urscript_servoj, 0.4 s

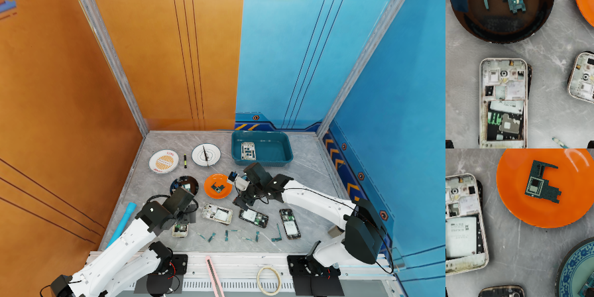R joints 45 87 62 -33 -9 -14, 250 -12 126, 26 48 -84, 88 -47 1, 91. L joints -37 47 44 -66 -14 -36, 163 233 134, 44 -1 -90, 3 -100 2, 91. Camera -125 64 874, 65 0 -76, 1 -100 0
servoj([0.7917, 1.5236, 1.0861, -0.5676, -0.1559, -0.2396]) # right
rq_move(2) # right
servoj([-0.6475, 0.8253, 0.7736, -1.1527, -0.2480, -0.6358]) # left
rq_move(2) # left

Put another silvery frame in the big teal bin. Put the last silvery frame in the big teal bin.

servoj([0.8712, 1.4856, 1.0644, -0.5961, -0.1979, -0.2959]) # right
rq_move(0) # right
servoj([-0.7939, 0.7169, 0.7572, -1.3063, -0.3110, -0.7928]) # left
rq_move(0) # left
